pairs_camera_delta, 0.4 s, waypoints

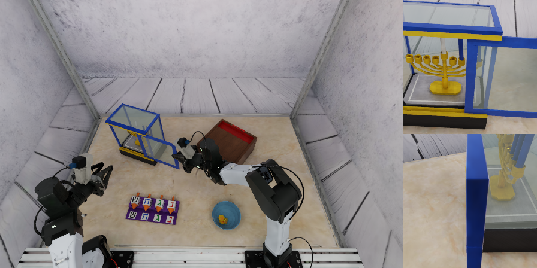R -111 92 882, -89 -12 44, 39 -70 60, 3. L -336 117 733, 36 -58 73, 93 23 -28, 39. Camera 879, 0 -65 -76

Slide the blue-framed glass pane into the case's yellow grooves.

R: position x=-43 y=-14 z=+12 rotation rx=+0.8 ry=-0.9 rz=+0.3 grip=-3 | L: position x=+0 y=+0 z=+0 rotation rx=+0.0 ry=+0.0 rz=-0.1 grip=+1
